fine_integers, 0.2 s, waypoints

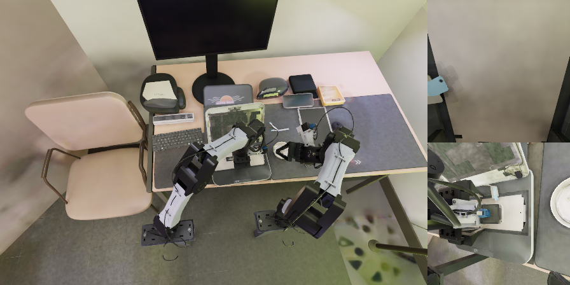R 212 -260 178, 43 56 -70, 2 -79 -61, 92. L 273 -97 34, 5 1 -100, -100 -2 -5, 84. Camera -113 38 968, 46 -3 -89, -11 -99 -2
21218,-25994,17758,-24213,1599,-5635,9220,27345,-9658,3403,-22096,21719,-353,8353

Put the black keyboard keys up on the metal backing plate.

21220,-25994,17758,-24218,1591,-5647,9220,27442,-9556,6619,-22192,21727,-383,8244
